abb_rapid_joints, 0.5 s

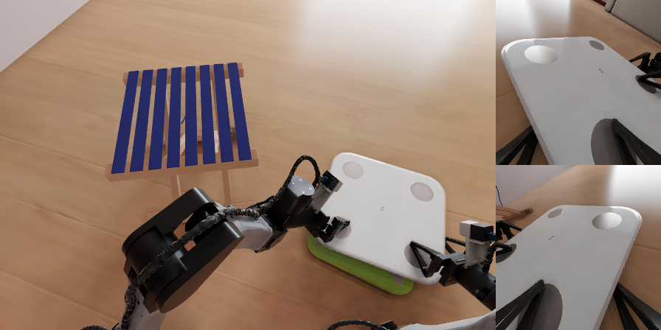R joints -72 106 45 -37 -64 -81, 219 -417 48, 83 33 -44, 23 -94 -27, 93. L joints -48 120 59 32 19 -8, 305 -200 47, 29 -83 -47, -84 -46 29, 93. Camera 17 6 707, 54 1 -84, 0 -100 -1
T_ROB_R: MoveAbsJ [-71.8,105.6,45.4,-37.3,-63.7,-80.9], vmax, fine, tool0;
T_ROB_R: g_MoveTo 93.2;
T_ROB_L: MoveAbsJ [-48.4,120.5,58.8,31.7,19.1,-8.3], vmax, fine, tool0;
T_ROB_L: g_MoveTo 93.2;

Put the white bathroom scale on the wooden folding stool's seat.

T_ROB_R: MoveAbsJ [-71.9,100.8,44.0,-51.9,-71.5,-89.8], vmax, fine, tool0;
T_ROB_L: MoveAbsJ [-49.8,115.5,57.1,35.1,21.7,-6.4], vmax, fine, tool0;
